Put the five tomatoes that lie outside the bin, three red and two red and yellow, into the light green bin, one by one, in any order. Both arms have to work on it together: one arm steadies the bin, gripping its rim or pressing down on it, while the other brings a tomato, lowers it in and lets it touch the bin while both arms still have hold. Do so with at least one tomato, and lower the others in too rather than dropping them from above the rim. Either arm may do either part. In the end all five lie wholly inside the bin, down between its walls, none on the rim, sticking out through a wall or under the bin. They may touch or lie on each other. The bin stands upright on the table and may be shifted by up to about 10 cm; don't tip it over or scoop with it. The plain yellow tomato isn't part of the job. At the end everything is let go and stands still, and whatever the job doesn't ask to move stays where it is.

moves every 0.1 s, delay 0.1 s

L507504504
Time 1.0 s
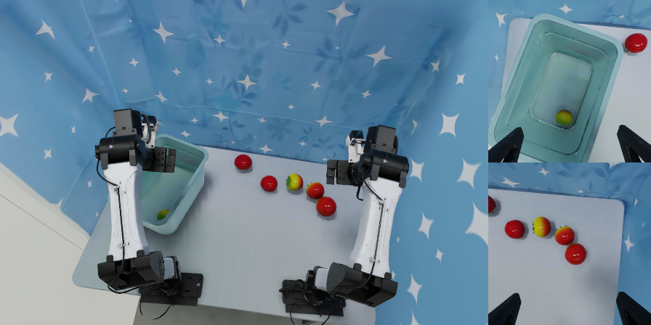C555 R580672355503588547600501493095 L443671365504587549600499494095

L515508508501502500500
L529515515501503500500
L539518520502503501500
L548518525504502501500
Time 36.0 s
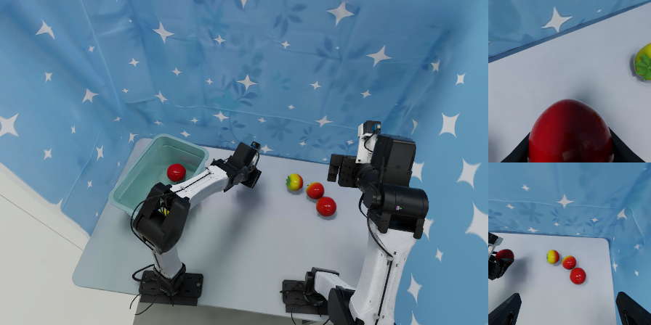C555 R573642346509564577599499489094 L512717386529580552586501450061

L443451484498494503490
L448454486498495502490
L454454488500496501490
L465461489
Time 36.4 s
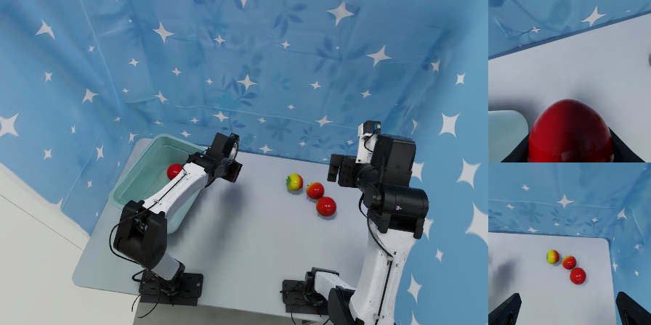C555 R573642346509564577599499489094 L494705384522582553591503459061

L473468489501500500490
L486476491
L494480493
L499481495502503499490
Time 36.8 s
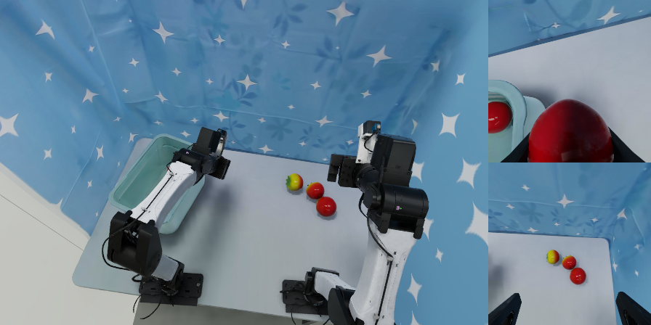C555 R573642346509564577599499489094 L485701383519583552592503462061

L500480497503502499490
L500480498504502498490
L499482499504501498490
L499489498
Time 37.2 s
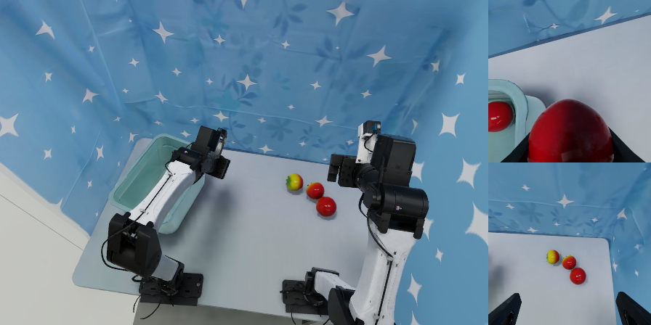C555 R573642346509564577599499489094 L485698382520583553592503460061

L500495500
hold
L500502500
hold
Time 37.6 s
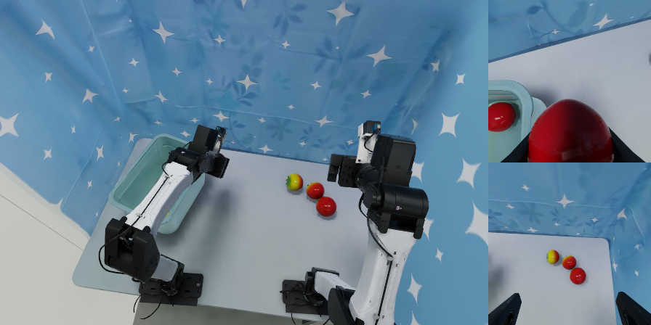C555 R573642346509564577599499489094 L485695382521581554592503460061

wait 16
L498496501498496498490
L496492501497492497490
L492485502494485493490
L488480500491479490490
L481479500488473488490
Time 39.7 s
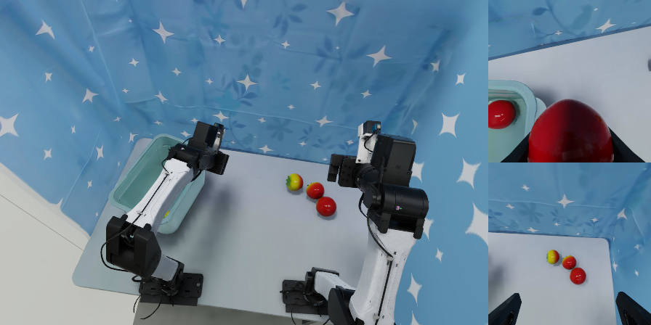C555 R573642346509564577599499489094 L484692383520582554594499466061

L476483498486470487490
L467491497483468485490
L460498496481468484490
L454506497481468484490
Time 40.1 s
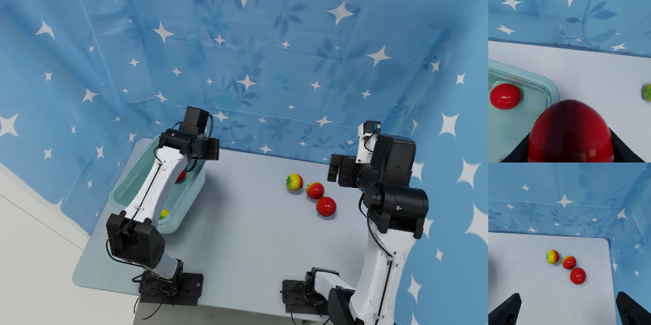C555 R573642346509564577599499489094 L476685387516584552599485495061

L453512497481469484490
L458522496482470484490
L464529497484469484490
L476542496485469484490
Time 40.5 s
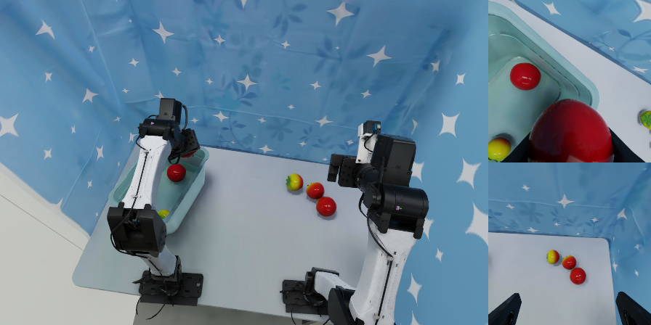C555 R573642346509564577599499489094 L459688390512589544591473531061

L486555495485468485490
L496569494484471485490
L502575497485474486490
L505575498486479486490
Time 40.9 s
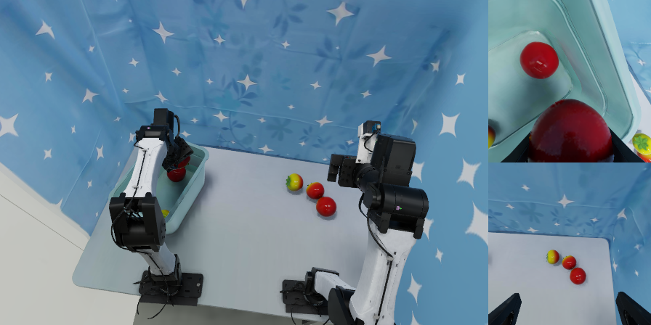C555 R573642346509564577599499489094 L453705388512594532574470561061

L507574499487483487490
L509567501490488488490
L510561501492491489490
L510546502495494492490
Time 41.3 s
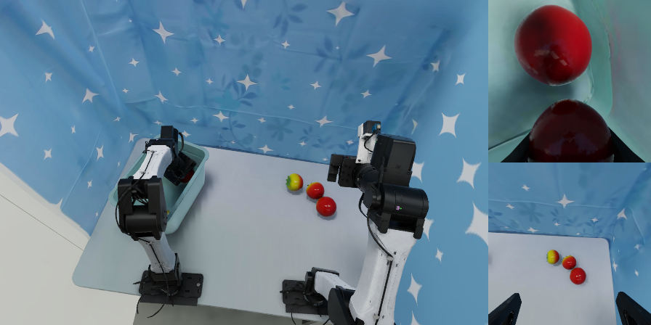C555 R573642346509564577599499489094 L455728388519596521560472575061

L508534503497496495490
L506522501498497497490
L506516498498498498490
L505512494497499498519
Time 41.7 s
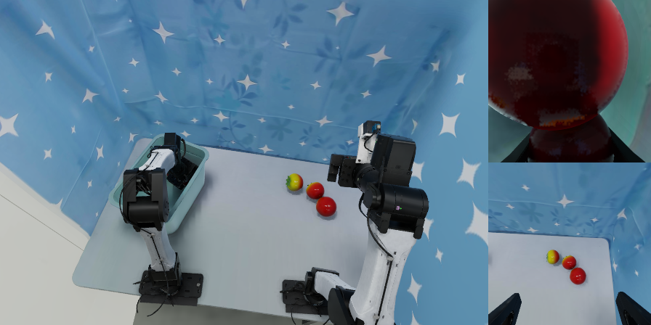C555 R573642346509564577599499489094 L456738390522595521556470577061

L505511491496499498519
L504510489495499499517
L504509487494499499500
L502500485494499499500
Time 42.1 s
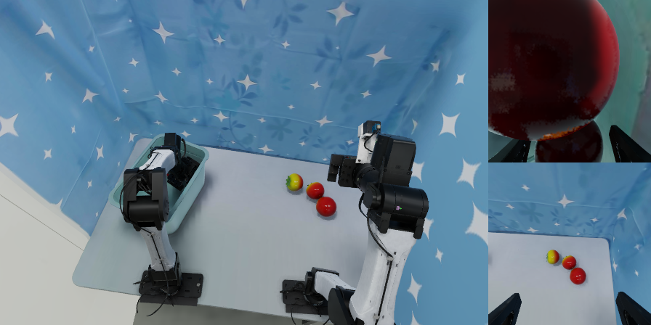C555 R573642346509564577599499489094 L456738392523595523556468577079

L500491483494499500500
L498472483497500501505
L496453484500501502505
L495431490506504504500
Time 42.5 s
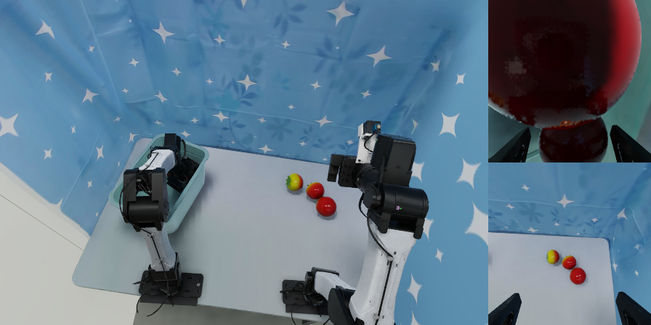C555 R573642346509564577599499489094 L456737389523595520555470578082

L494420493509506505500
L499420493508511506500
L503425490505515507500
L515435490502523508500
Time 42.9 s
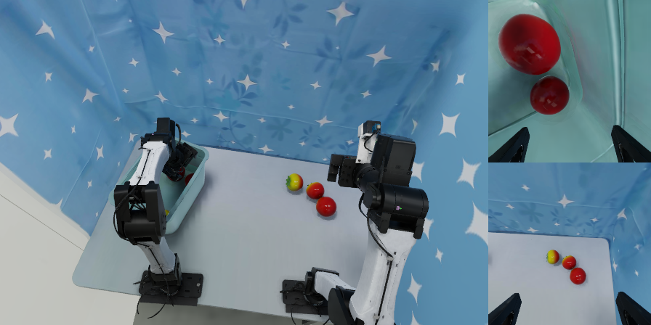C555 R573642346509564577599499489094 L456712392522592531560462570083

L525442489501529509500
L539457489498534509500
L547474490495536509500
L554488489494536510505
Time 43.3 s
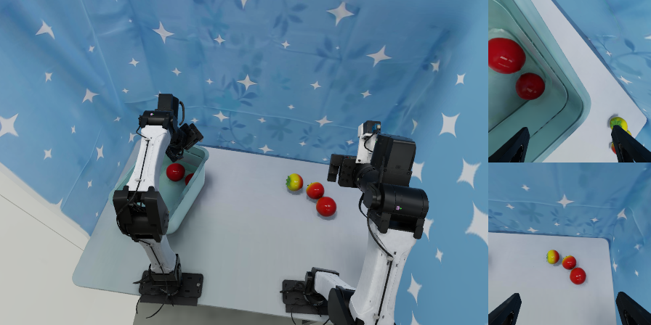C555 R573642346509564577599499489094 L464690395525591534579461548083

L559493488495536511505
L564495486498534511506
L564496488500532511500
L563500488501530510500
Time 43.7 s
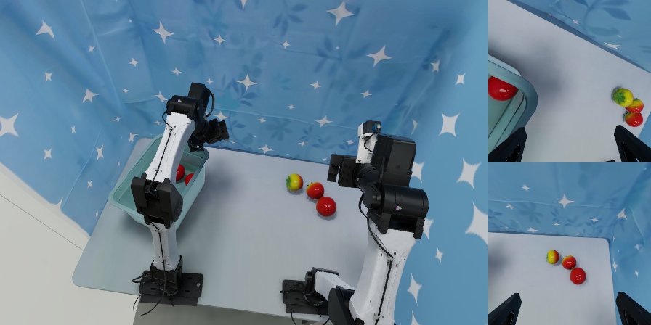C555 R573642346509564577599499489094 L486686395529593524593467515090

L562504490503529510500
L561510490504530510500
L561513490506530510500
L558517490508531509500
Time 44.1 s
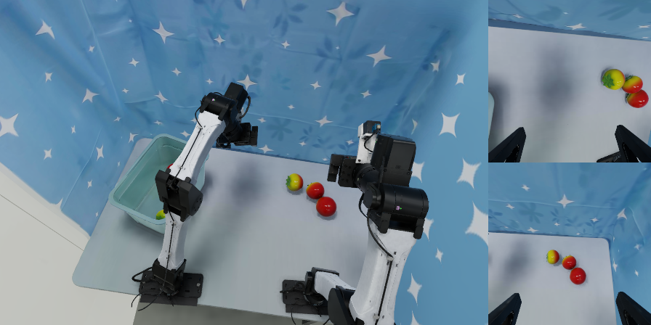C555 R573642346509564577599499489094 L510687393531593520595473483090

L554521490510532509500
L549524491513532507500
L548526495516532504500
L546530496517533503500
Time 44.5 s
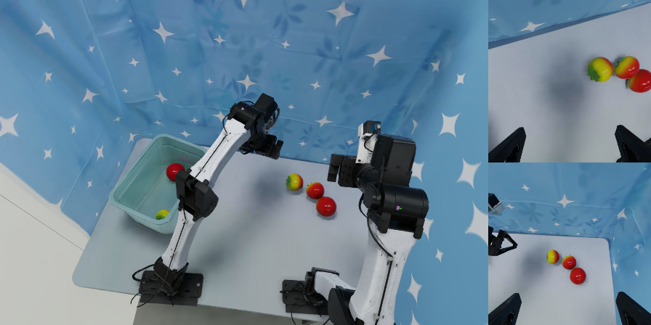C555 R573642346509564577599499489094 L528695389531594517585481452090

L546520497520533499500
L548512497524533496500
L549511496525533494500
L545512497523530494500
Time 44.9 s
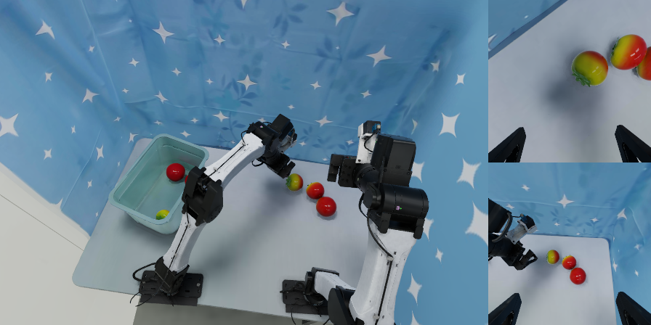C555 R573642346509564577599499489094 L541711385533593515566489426090

L542513501521526493500
L531509505517518494500
L523507506513512495500
L516500505509507496500
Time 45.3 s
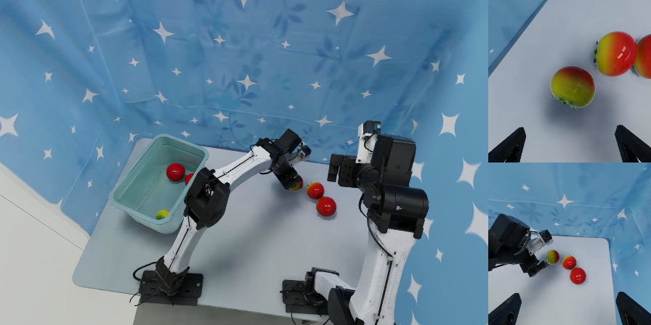C555 R573642346509564577599499489094 L551719383540589520547499412090

L511498503506505497500
L507498500504503498500
L504500497502503500500
L503501496
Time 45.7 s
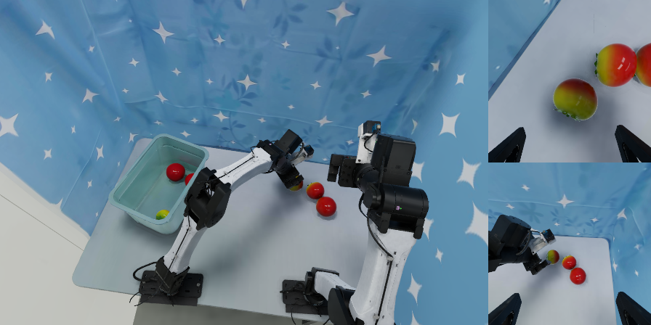C555 R573642346509564577599499489094 L553719385544587523544502410090

L503500496
L502500496
L502500497
hold
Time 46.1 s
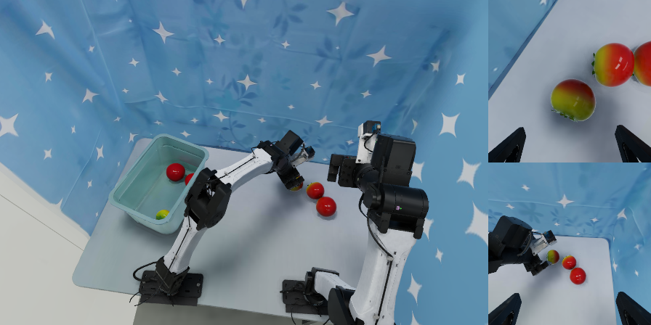C555 R573642346509564577599499489094 L554719384544587523542503409090

hold
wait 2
L502508501
L505515502
L509529504
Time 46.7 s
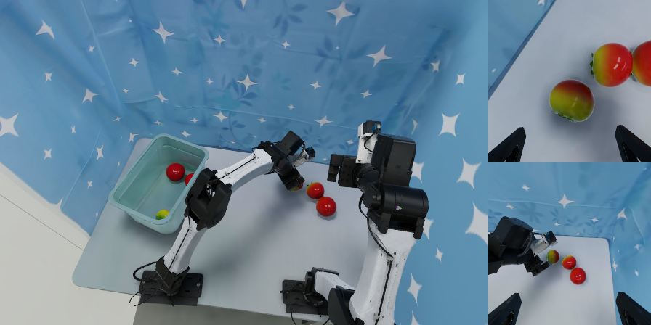C555 R573642346509564577599499489094 L554720384545586523541503409090

L514542506
L514552507
L513554508
L510541508
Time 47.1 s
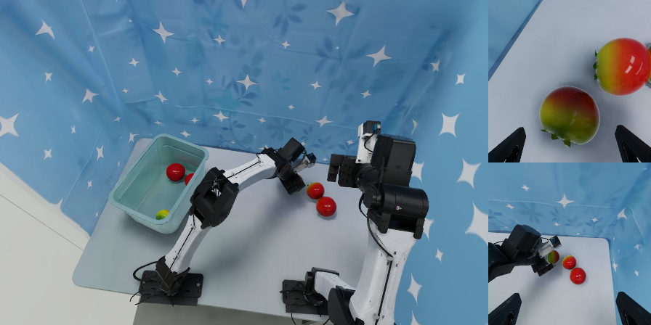C555 R573642346509564577599499489094 L558731385544587522540503409090

L510528509
L507515507501498498500
L506509505
L503507503
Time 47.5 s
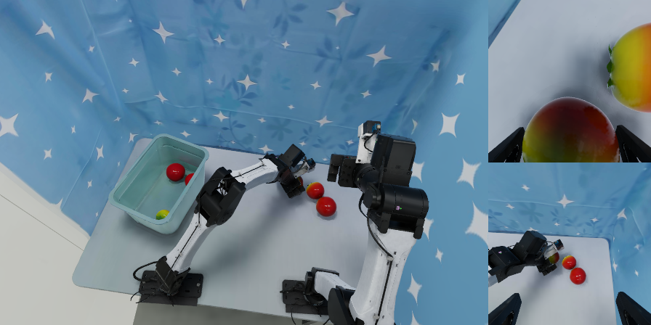C555 R573642346509564577599499489094 L560739386544587523540504409090

L502508501
L501509501
L500510500
L500509500499498500460
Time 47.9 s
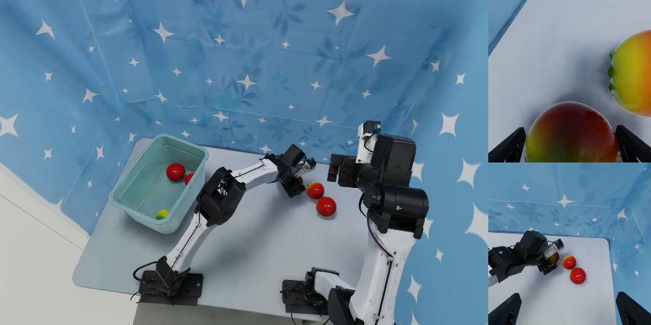C555 R573642346509564577599499489094 L560739387545586524541504409090

L500505500499499500460
L500502500500499500460
L500502500500500500460
L500502500500500500460
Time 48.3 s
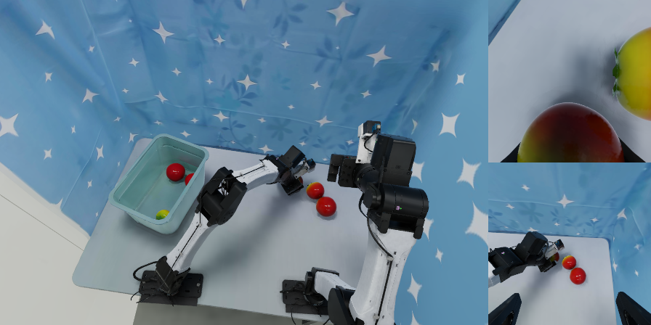C555 R573642346509564577599499489094 L560741387545586524542503409062

L500502500500500500460
L496495499
L493488498
L480476496500497500490
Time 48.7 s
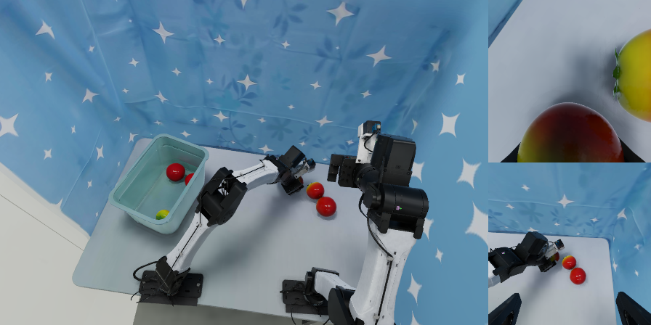C555 R573642346509564577599499489094 L560741387545586524542503409061

L468465494500494501490
L451452493500491501490
L442439498502487499490
L435432503504485497490
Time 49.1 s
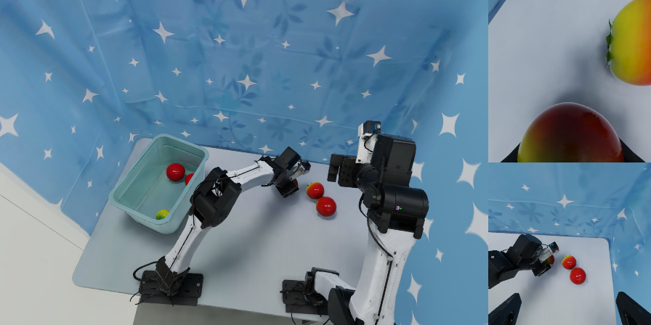C555 R573642346509564577599499489094 L552737383541588523545502411061

L434431504505484497490
L436435502505484497490
L436441498503485498490
L434445495502485499490
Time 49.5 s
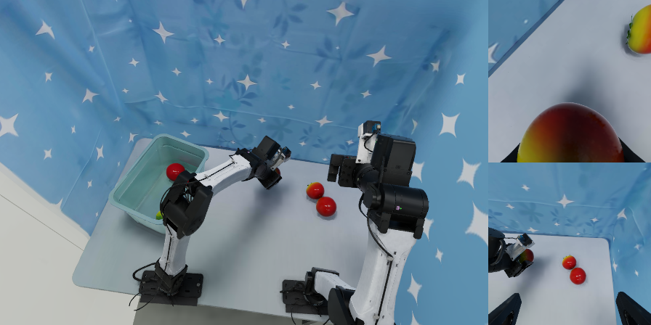C555 R573642346509564577599499489094 L532720384539586533559504419061

L433445494502485500490
L436449493502486500490
L441453491501487500490
L452464490500490501490
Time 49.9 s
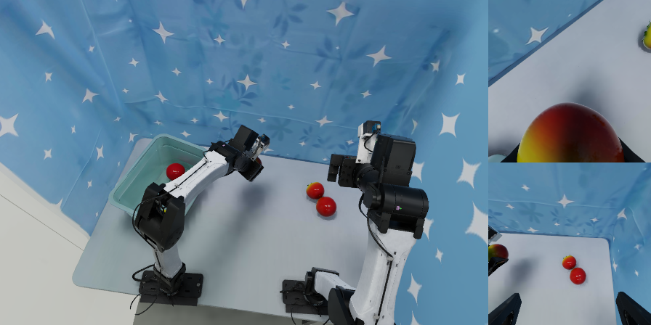C555 R573642346509564577599499489094 L514705384535584541570505429061

L462472490500492501490
L476480492500496501490
L485483494
L490483496
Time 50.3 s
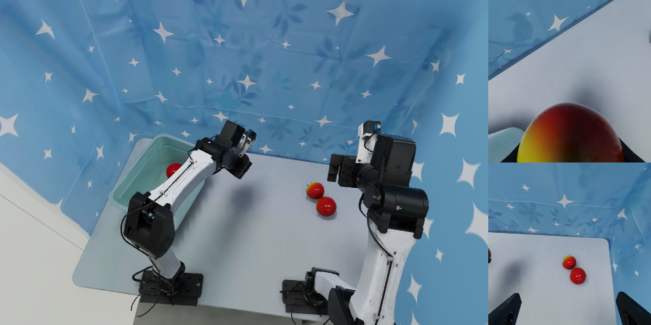C555 R573642346509564577599499489094 L505700383530586542575505434061

L492482498503499499490
L493481498503499498490
L493481499504499498490
L495482500504499498490
